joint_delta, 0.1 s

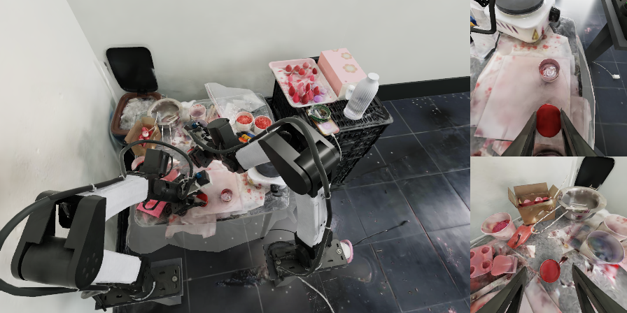R joints 31 110 50 27 -16 -9, 387 64 62, 54 66 -52, 77 -64 -1, 63. L joints -17 83 32 -20 41 61, 213 52 41, 5 -69 -72, -100 -9 2, 31. Camera -123 -2 775, 54 -8 -84, -15 -99 0

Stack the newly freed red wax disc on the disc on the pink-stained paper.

R501502501501500500499 L500500502503501500493
